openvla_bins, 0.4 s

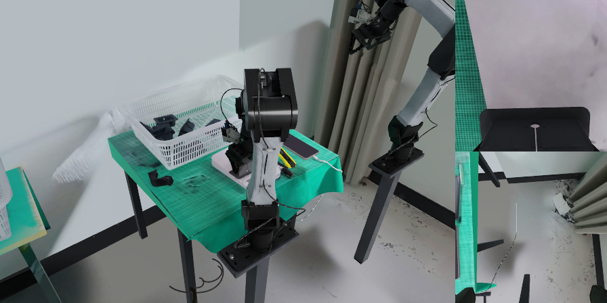R 468 -362 1159, -27 49 83, 83 -32 46, 92. L 52 46 1037, -10 72 69, 78 -37 50, 66. Camera 692, 0 -81 -58

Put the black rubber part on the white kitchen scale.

128 128 128 128 128 128 255 128 127 128 129 128 128 85
